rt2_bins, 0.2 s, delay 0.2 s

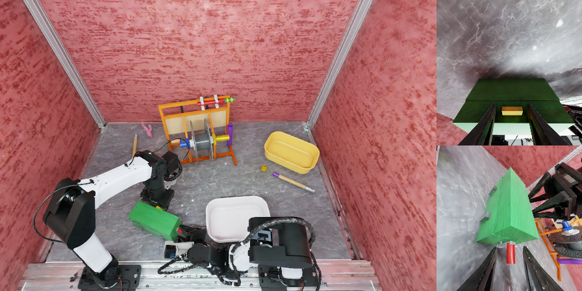R 130 69 65, 64 68 -35, 66 -26 70, 40. L 220 156 90, -14 7 -99, -38 -92 -1, 49. Camera -131 -60 883, 63 -1 -77, -1 -100 0

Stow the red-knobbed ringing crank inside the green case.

0 128 127 127 127 128 128 255 127 129 128 128 132 128 122
